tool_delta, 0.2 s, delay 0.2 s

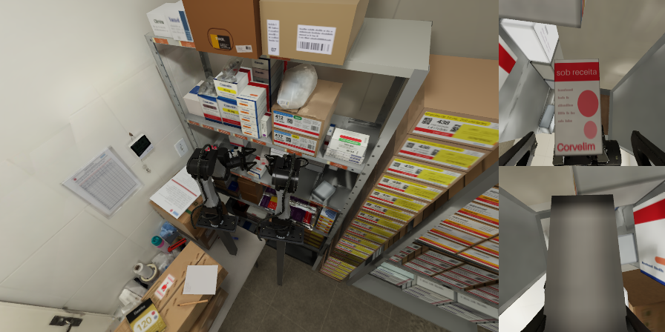R -3 917 751, -67 10 74, -6 98 -19, 55. L -69 912 777, 93 10 36, 5 -99 16, 92. Camera 1078, -8 78 61, 99 11 0

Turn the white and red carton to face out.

R501492500503500496496 L500500500500500500501
